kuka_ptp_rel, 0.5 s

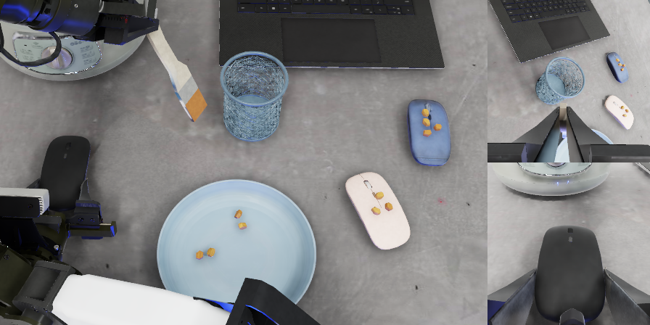R joints 68 158 130 -18 61 43, 377 211 26, 93 -3 -37, -4 -100 0, 56. L joints -17 108 110 -51 28 -5, 450 81 252, 40 -62 -68, -47 -77 42, 4. Camera 5 3 727, 51 -4 -86, -1 -100 3

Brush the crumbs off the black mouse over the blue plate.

R: PTP_REL {A1 0.02, A2 1.84, A3 1.21, A4 0.10, A5 0.34, A6 0.80}
R: GRIP(44.3)
L: GRIP(0.0)
